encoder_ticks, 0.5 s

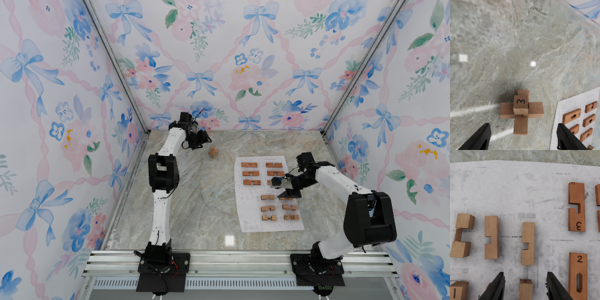R joints 6 90 58 -52 -34 -87, 273 -184 87, 3 56 -82, 100 6 8, 40. L joints -4 142 132 -54 32 -21, 566 173 91, 32 -55 -77, 5 -80 59, 63. Camera -123 67 879, 63 0 -78, 0 -100 1
2113,3072,2711,1457,1661,1056,40,1999,3662,3544,1435,2408,1809,63

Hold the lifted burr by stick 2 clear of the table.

2113,3072,2711,1459,1661,1056,41,1973,3734,3564,1480,2406,1779,64
